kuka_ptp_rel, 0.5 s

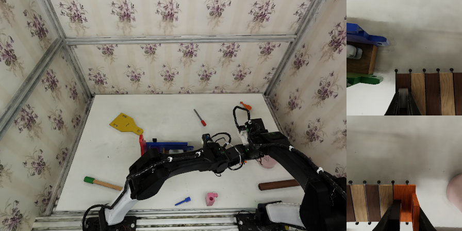R joints 6 75 49 -49 -1 1, 262 -271 91, 29 4 -96, 12 -99 -1, 33. L joints -69 126 106 -60 -31 -74, 242 -97 85, 53 5 -85, 12 -99 1, 12. Camera -149 59 875, 64 -2 -77, -2 -100 0

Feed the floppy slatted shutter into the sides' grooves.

R: PTP_REL {A1 5.85, A2 5.45, A3 5.65, A4 -0.72, A5 2.00, A6 9.04}
R: GRIP(20.0)
L: PTP_REL {A1 5.34, A2 -5.22, A3 -7.18, A4 6.31, A5 1.76, A6 9.67}
L: GRIP(0.0)
